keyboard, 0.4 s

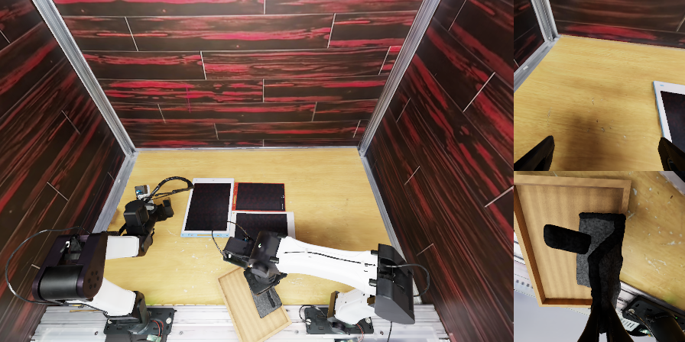R 16 759 197, 0 100 0, 87 0 49, 9. L -396 801 500, -12 42 90, 99 -6 16, 95. Camera 875, -1 78 63, 100 1 0

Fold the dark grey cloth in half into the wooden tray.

R> a37 f22 s20 x9
